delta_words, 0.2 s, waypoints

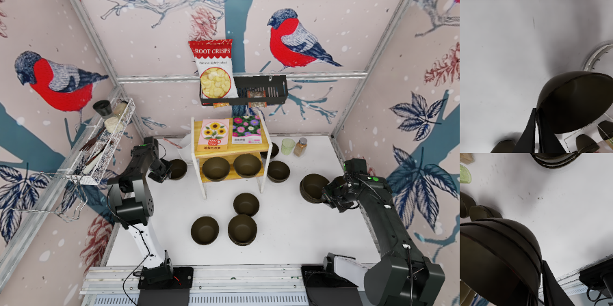R 362 730 361, -16 94 30, 49 34 -80, 13. L -314 806 521, 10 98 17, 48 -20 85, 4. Camera 897, -1 77 64, 100 2 0

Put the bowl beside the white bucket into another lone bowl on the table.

R right 60 up 20 away 30 tipaway 2 cw 25 tipleft 1 close 13 L right 20 up 50 near 80 tipaway 0 close 4
